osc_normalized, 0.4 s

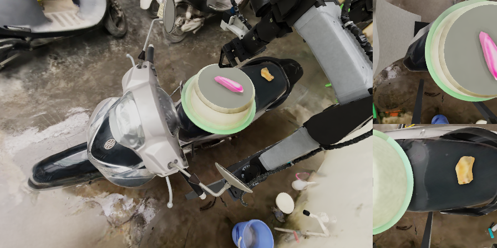R 346 -319 1220, 37 -1 -93, -8 -100 -2, 93. L 349 196 1247, 31 -3 -95, 10 -99 7, 88. Camera 96 627 1621, 27 -41 -87, -50 -83 23

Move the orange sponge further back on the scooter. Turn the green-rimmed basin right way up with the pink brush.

[0.178, -0.242, -0.630, -0.011, 0.070, -0.112, -1.00, 0.136, -0.531, -0.411, -0.009, 0.100, 0.204, -0.86]
